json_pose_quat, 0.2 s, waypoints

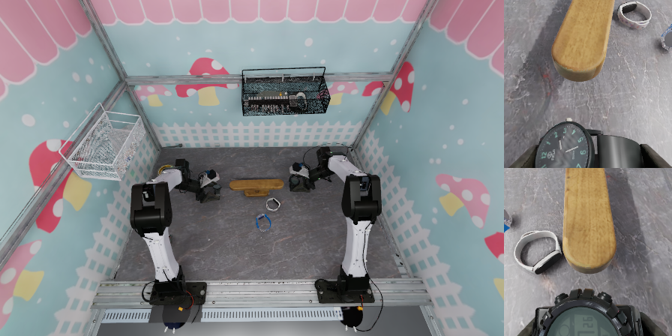R 435 -164 76, 1 77 -64, 100 -1 -1, 70. L 401 201 66, 12 -79 -60, -97 -21 8, 74. Camera -112 34 888, 62 0 -78, -1 -100 0
{"right": {"position": [0.435, -0.164, 0.076], "rotation": [0.301, -0.645, -0.634, -0.301], "gripper": 0.070}, "left": {"position": [0.401, 0.201, 0.066], "rotation": [0.307, 0.709, -0.547, 0.323], "gripper": 0.074}}

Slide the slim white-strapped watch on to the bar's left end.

{"right": {"rotation": [0.300, -0.645, -0.635, -0.301], "gripper": 0.060}, "left": {"position": [0.415, 0.187, 0.084], "rotation": [0.356, 0.649, -0.550, 0.387], "gripper": 0.062}}
